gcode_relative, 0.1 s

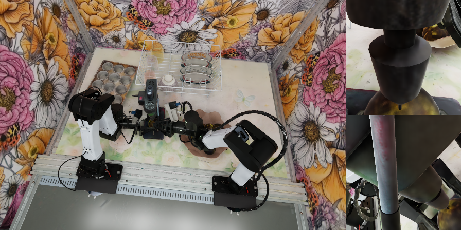R 212 71 125, 15 97 -21, 69 -25 -68, 23. L 246 98 47, 17 -97 -16, -98 -18 5, 57. Camera -133 -23 895, 46 3 -89, 10 -99 2

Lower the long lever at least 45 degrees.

T1 G91 G1 X4.1 Y0.1 Z-4.0 A-0.6 B-1.0 C0.3 S21.7
T2 G91 G1 X0.0 Y0.0 Z0.0 A0.0 B0.0 C0.0 S54.2
